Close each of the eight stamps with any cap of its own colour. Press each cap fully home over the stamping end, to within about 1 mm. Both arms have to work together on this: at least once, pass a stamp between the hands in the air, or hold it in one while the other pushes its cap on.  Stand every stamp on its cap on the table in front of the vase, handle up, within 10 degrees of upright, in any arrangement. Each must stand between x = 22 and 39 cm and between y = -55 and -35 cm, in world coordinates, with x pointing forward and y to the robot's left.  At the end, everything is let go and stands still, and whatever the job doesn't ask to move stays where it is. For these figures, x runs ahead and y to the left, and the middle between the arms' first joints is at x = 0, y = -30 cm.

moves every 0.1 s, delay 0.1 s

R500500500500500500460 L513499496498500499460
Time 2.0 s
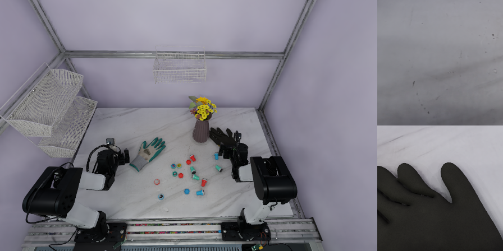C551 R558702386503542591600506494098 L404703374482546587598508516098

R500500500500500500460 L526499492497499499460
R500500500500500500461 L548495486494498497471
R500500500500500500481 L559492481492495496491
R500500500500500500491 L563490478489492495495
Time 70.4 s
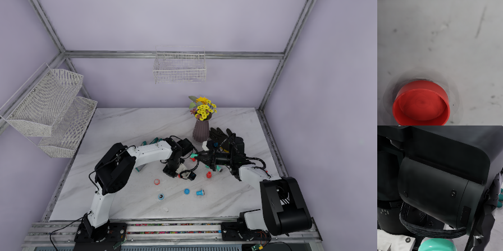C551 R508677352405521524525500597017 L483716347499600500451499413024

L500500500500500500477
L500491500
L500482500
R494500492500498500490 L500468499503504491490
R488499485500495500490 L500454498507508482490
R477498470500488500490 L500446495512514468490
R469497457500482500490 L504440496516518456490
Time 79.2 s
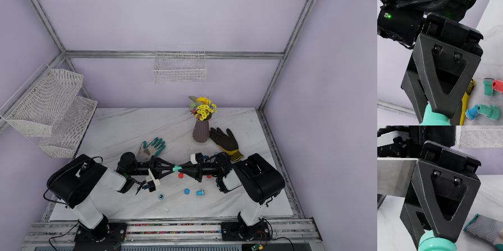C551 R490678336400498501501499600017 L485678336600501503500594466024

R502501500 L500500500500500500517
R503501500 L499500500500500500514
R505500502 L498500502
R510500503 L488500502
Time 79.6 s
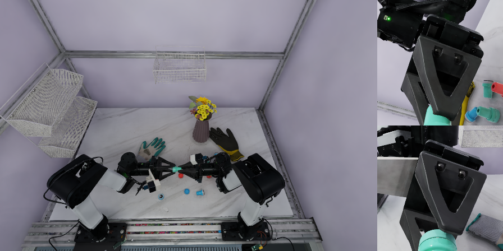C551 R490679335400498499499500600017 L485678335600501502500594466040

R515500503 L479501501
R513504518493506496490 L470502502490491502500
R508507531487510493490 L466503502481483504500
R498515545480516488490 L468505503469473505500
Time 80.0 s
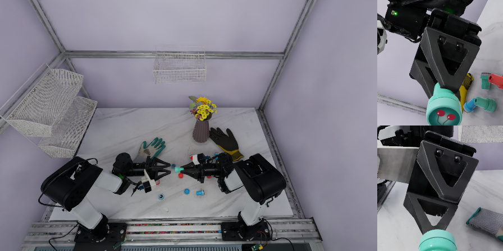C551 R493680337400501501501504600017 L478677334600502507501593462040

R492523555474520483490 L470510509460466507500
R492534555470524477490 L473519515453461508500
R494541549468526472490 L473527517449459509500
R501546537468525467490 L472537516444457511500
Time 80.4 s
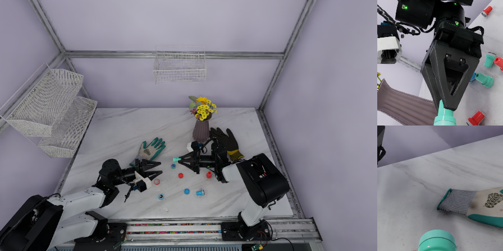C551 R488685353403519516521525595017 L470672334593509536515579441040

R508547528469525463490 L469542516441455512500
R519544516471523459490 L466539517440452513500
R527541505473521456490 L462537515441450513500
R539535492475518453490 L458537511442449514500
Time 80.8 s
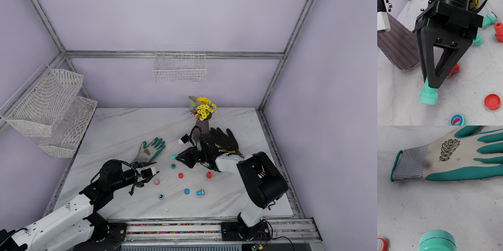C551 R487696360421556524549536579017 L465677338573542554537543418040

R547529482476515450490 L454536506444448514500
R559518471478511447490 L455532502450453513500
R567509463478508445490 L457528498457458512500
R570503460480505448490 L464521496468467509500
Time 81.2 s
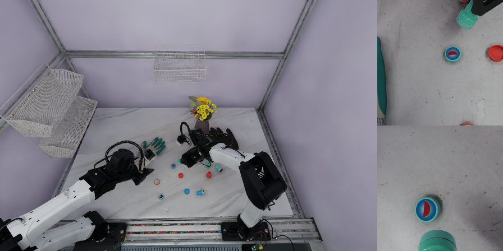C551 R496699355455588517570522568017 L456684340543576549568509427040

R571498459482503451490 L470515496476475507500
R560502466485501462490 L479509498486483505500
R548504474488500471490 L487503500492489503500
R533503484492501481490 L493500502497493502500
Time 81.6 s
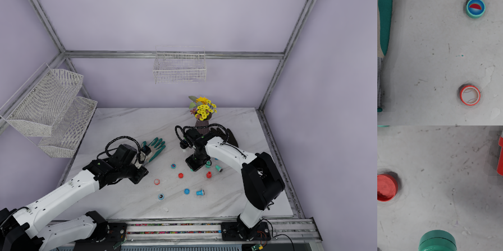C551 R510699346490599506575504566017 L449688338531587539579500439040

R521501492495501488490 L495498504499495501500
R513498498498501492490 L496497506500496501500
R510498500499501494490 L497497506500496501500
R508498501499501495490 L497497506501497501500
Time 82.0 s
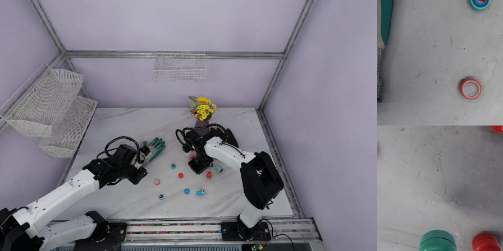C551 R513700344496600503575500566017 L449688338529587539581499441040

R508498501498501496490 L498499504
R507498500498501497490 L498500502
R505499500
R504500499
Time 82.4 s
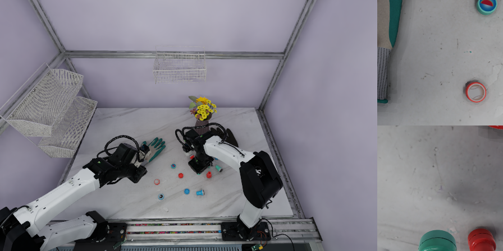C551 R514699344499600502575499566017 L448688338528587540582500443040

R502500501
hold
hold
hold
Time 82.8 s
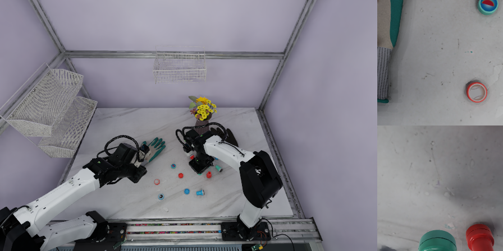C551 R515699344500600501576499566017 L448688339528587540582500443040

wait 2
R499507500
R499515500
R499522500
R501529499
R500527499
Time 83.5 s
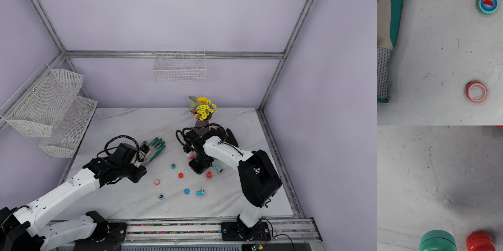C551 R515704344500600501575499566017 L448688339528587540582500443040

R499524500
R499518501
R500515500
R500513499
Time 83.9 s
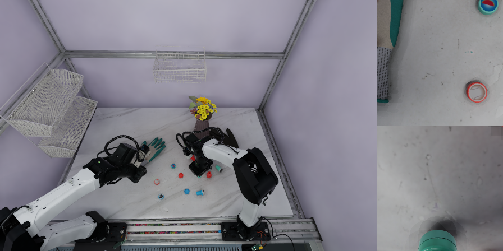C551 R515709345500600502575499566017 L448688339528587540582500443040

R501512498
R501512497
R502512496
R502510496
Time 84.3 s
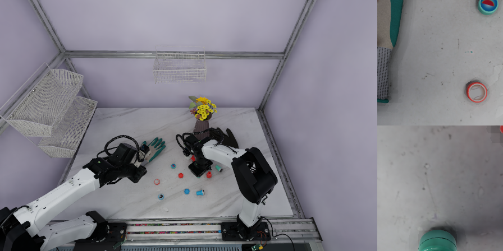C551 R514710345500600502575499566017 L448688339528587540582500443040

R502510496
R503506495499500500514
R503503495499500500513
R503501495499500499510
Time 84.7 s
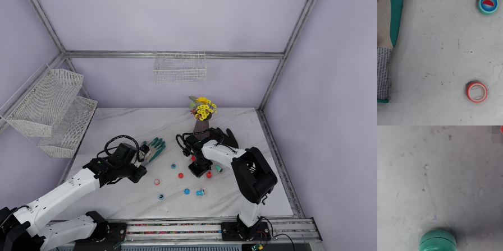C551 R514711345499600503575499566028 L448688339528587540582500443040

R502499495
R502487495
R502474495
R499462511505502504522
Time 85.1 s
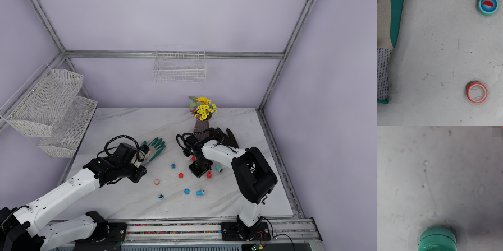C551 R515709345501600501575499566028 L448688339528587540582500443040

R497454525510505507522
R495468537513507510512
R493485544515507512500
R493503533511505509500
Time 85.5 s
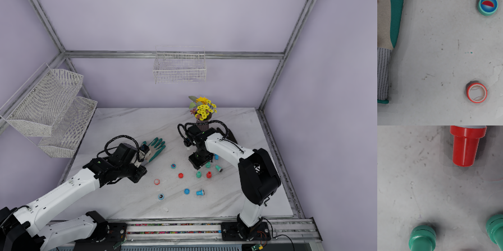C551 R514699355494599512580498561050 L448688339528587540582500443040

R491511525509503507500
R492513513505501504500
R494512505502501503500
R496507501
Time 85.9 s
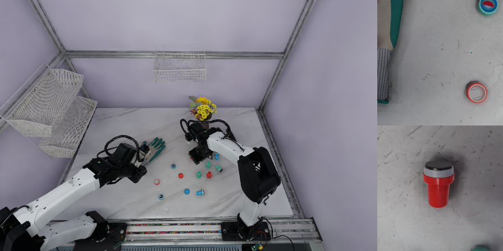C551 R512701361490598519581497559050 L448688339528587540582500443040

R497505500
R498505499
R498505498
R499504498
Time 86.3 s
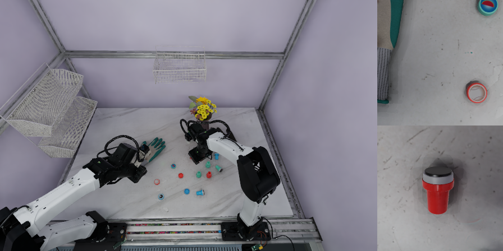C551 R512701361489598519581497559050 L448688339528587540582500443040

R498502499
R498500500
hold
hold
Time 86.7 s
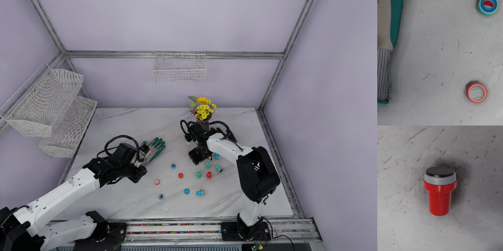C551 R512702361488597519581498558050 L448688339528587540582500443040

hold
hold
R496501505498500497500 L508499497505504506500
R491502511497501494500 L516499495510509512500
R485503520494503488500 L526497491519516523500
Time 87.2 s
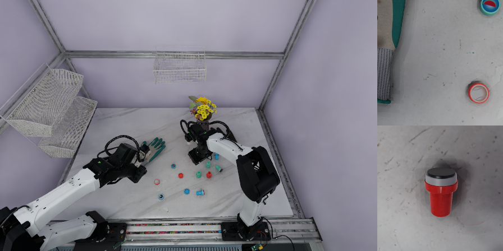C551 R511703363489598518582499557050 L450688338526587542579506439040

R482502525493504483500 L529495491527520532500
R486507520492504482500 L526492495534522537500
R495513513492504482500 L522488500538522539500
R507518501493504485500 L520483505541522539500
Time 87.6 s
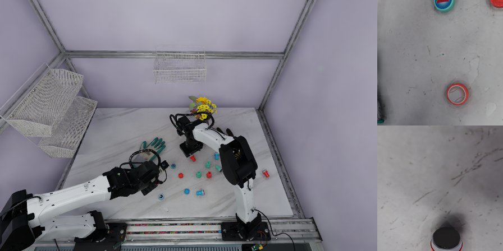C551 R502705373500599513583493555050 L462690331513581557549545425040

R511519497496502489500 L521480505542523539500
R510518496498501492500 L524478504542524539500
R508518498499500494500 L526477503542524539500
R506519500500500495500 L528479502540524537500
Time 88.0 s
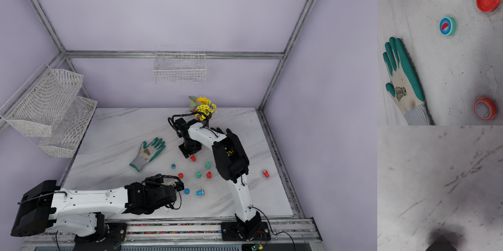C551 R504710372507599509584490553050 L472688329507559581502581441040

R505519500500499496500 L528482501538523536500
R505514501500499496500 L524484503531518530500
R504509501500499497500 L523485505526513523500
R503506501500499497500 L518485507518507514500
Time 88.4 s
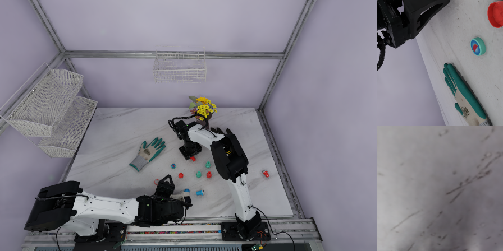C551 R504714372507599509584489553050 L480687329513536593464589471040

R504506500500499496500 L513489508513504508500
R504505499500499496500 L507491505508502504500
R504506499499499496500 L502494503505501503500
R504505499499499496500 L499496501503499502500
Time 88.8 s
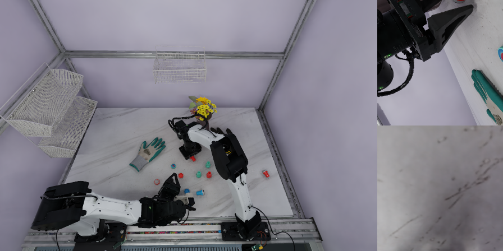C551 R504714372508599509584488553050 L485685330516528594457588481040

R503503499 L497498501503499502500
R502500499500499498460 L497499501502498501500
R501497499500499500460 L497499501
R500497499500499500469 L497500501
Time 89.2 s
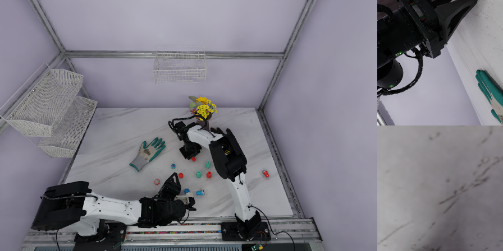C551 R505716372510599509584486553024 L485684330516527595457588482040

R500498499500499500477 L497500500
R500498499500500500477 L498501500
R499498500500500500477
R498489499
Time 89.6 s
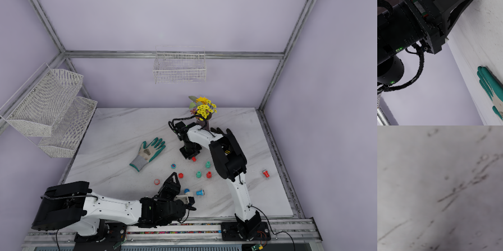C551 R506716372511599508583486554024 L484684331515526595457588483040

R497480499
R490463493495507505490
R484448487491514510490
R476444473482527517490
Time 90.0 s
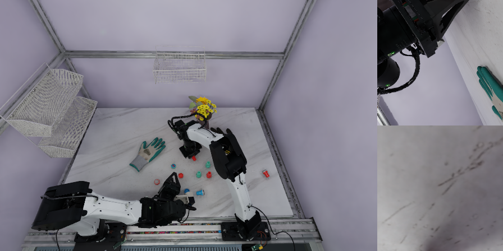C551 R504709372510599506585489551024 L484684331515526595457589482040

R473450457472536522490
R470457446465542524490
R467460442462545526490
R464462447466543525490
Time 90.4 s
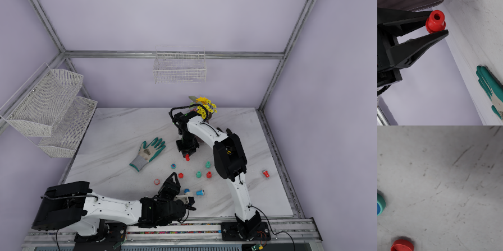C551 R496699360488597479597516520024 L484684331515526595457588482040

R462462451471539524490
R466471463479529519490
R469482477487520515490
R475488489493512511490
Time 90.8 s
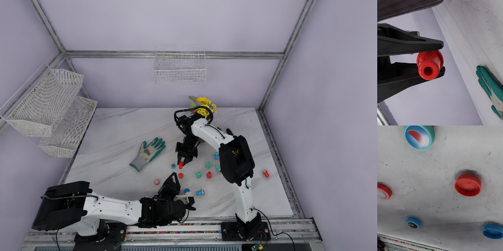C551 R489693347466587465594530484024 L484684331514526595457588482040

R482490495496508508490
R488488499499505507490
R492488500499504506490
R494489499500503505490
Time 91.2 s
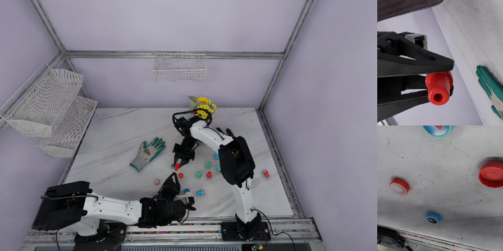C551 R486693347462585464592532478024 L484684331514526595457588482040

R494489498500502505490
R495490499500502504490
R496492499500501503490
R498496500
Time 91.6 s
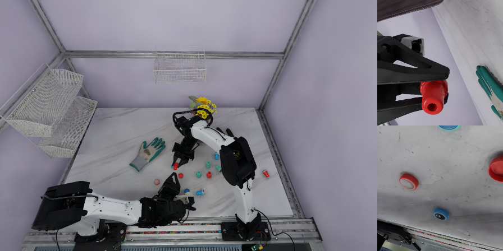C551 R485690346458584465591535476024 L484684331514526595457588482040

hold
hold
hold
L502500511
L504500521500499501500
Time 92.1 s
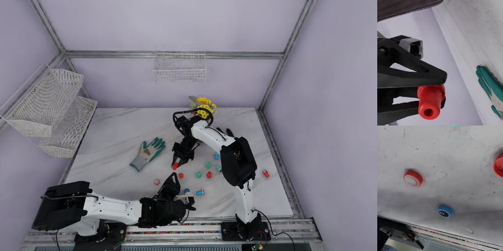C551 R485690346458583464590536476024 L484684331514526595456588482040

L506501527
L509500526
L512498519500502497500
L512496515501503496500
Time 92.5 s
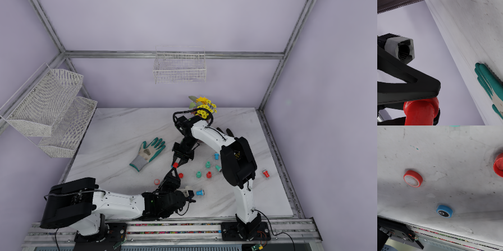C551 R485690346458583464590536476024 L483687339510527596454586480040

L511495509501503496500
L509494505501502497500
L507494503500502497500
L506495502
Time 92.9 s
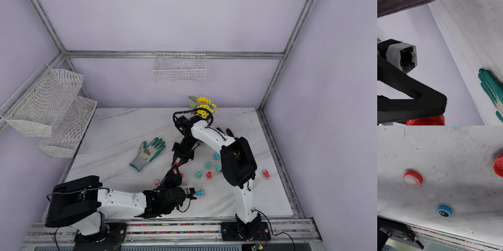C551 R485690346458583465590536476024 L484687341511527596455587481040

L506495502
L505495502
L504494502
L504494502
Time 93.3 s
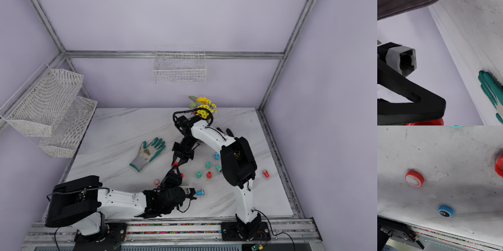C551 R485690346457583465590536476024 L485687341512528595455587481040

L503495501501500498460
L503495501501500498460
L500499500500500500483
L500500500500500500485
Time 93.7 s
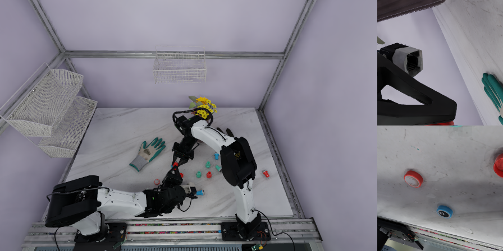C551 R485690346458584465590536476024 L486686341513527595456588481016

L500500500500500500485
L500500500500500500485
R500501499500500500516
R500500499500500500516
R500500499500500500514
R501500500
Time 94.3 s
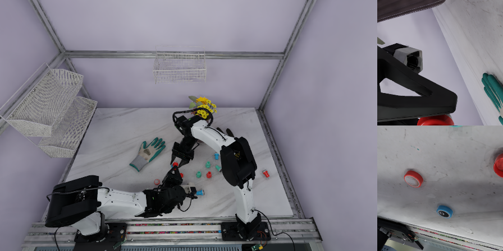C551 R485690346458584465590536476039 L486686341513527595456588481016

R503495502 L499498494
R506491504 L498497488
R526487506510496497511 L499503486492503501490
R548484509520492495511 L500507485484505502490
R571490507536487489506 L502514494471510502490
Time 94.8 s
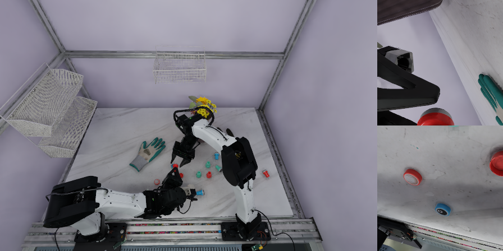C551 R489688347460586468591535480049 L486686339515532594455586478016

R584494506549482485500 L504524500460514504490
R586502508558478482500 L503534505452517507490
R584506517564476480500 L504540501447521509490
R575508525558479482500 L506542492449522508490
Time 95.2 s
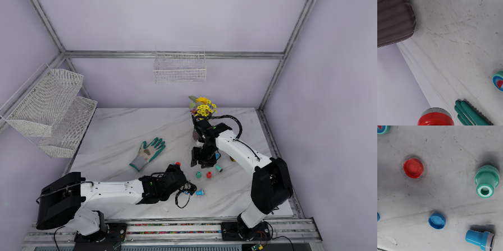C551 R517686342474596505596526511050 L488688346525563573452574452017

R566504530552482483500 L506547484452523509490
R547499532540486487500 L504546478462520509490
R533496527529489490500 L503538477472516507490
R516495523519492493500 L501525478482511505490
